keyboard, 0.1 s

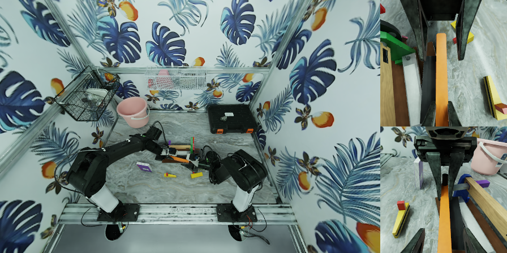R -31 724 316, -94 19 27, 25 -14 96, 50. L -108 718 336, 66 74 -8, -25 12 -96, 14. Camera 808, 0 78 63, 100 0 0

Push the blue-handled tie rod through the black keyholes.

R> d8 r2 s3 L> x14
